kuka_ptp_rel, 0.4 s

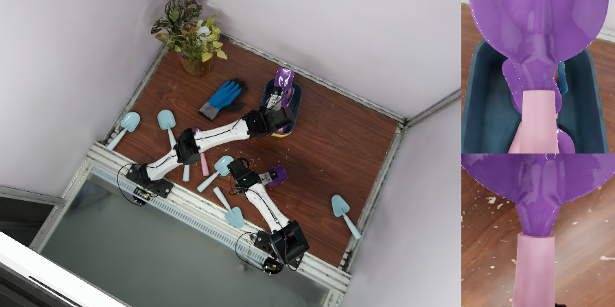R joints 58 90 63 -61 11 98, 169 -91 90, 16 -9 -98, -64 -77 -3, 23. L joints -44 135 135 -51 -35 -46, 483 -40 196, 75 4 -66, 17 -97 14, 22. Camera -36 -100 1482, 20 10 -97, 46 -89 0

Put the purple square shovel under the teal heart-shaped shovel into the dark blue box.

R: PTP_REL {A1 -9.75, A2 -4.13, A3 2.20, A4 -0.55, A5 -0.41, A6 -18.88}
R: GRIP(16.6)
L: PTP_REL {A1 -0.04, A2 0.43, A3 0.60, A4 -0.64, A5 0.03, A6 -0.39}
L: GRIP(15.1)
